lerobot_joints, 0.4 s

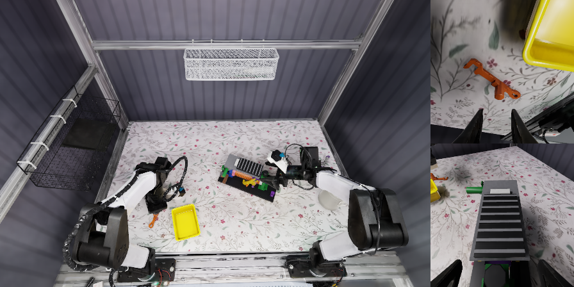R joints 1 87 44 -10 -53 -46, 332 -161 121, 35 80 -48, 91 -41 -2, 87. L joints -11 83 53 -66 -10 54, 203 294 68, -8 20 -98, -91 -41 -1, 33. Camera -123 62 872, 63 -1 -78, -2 -100 0
{"right_j1.pos": 0.9, "right_j2.pos": 86.7, "right_j3.pos": 44.0, "right_j4.pos": -9.9, "right_j5.pos": -52.8, "right_j6.pos": -45.8, "right_grip.pos": 92, "left_j1.pos": -11.0, "left_j2.pos": 82.6, "left_j3.pos": 52.5, "left_j4.pos": -66.4, "left_j5.pos": -9.6, "left_j6.pos": 54.1, "left_grip.pos": 35}

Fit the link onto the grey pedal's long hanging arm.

{"right_j1.pos": 0.9, "right_j2.pos": 86.7, "right_j3.pos": 44.0, "right_j4.pos": -9.9, "right_j5.pos": -52.8, "right_j6.pos": -45.8, "right_grip.pos": 92, "left_j1.pos": -10.0, "left_j2.pos": 83.8, "left_j3.pos": 46.5, "left_j4.pos": -57.4, "left_j5.pos": -9.5, "left_j6.pos": 55.8, "left_grip.pos": 35}
